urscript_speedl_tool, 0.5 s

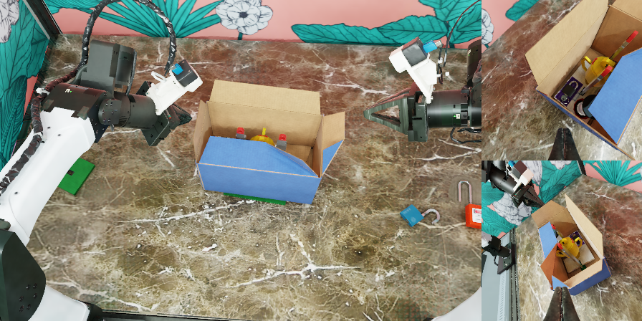R 206 600 360, -88 43 21, 42 50 76, 0. L -122 674 399, 61 73 32, 48 -2 -87, 0. Camera 873, -2 91 42, 100 2 0

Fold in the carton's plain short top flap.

speedl(in_tool([0.000, 0.000, 0.000, 0.00, 0.00, 0.00]), a=5) # right
rq_move(255) # right
speedl(in_tool([0.028, 0.055, 0.089, 0.08, -0.26, -0.10]), a=5) # left
rq_move(255) # left
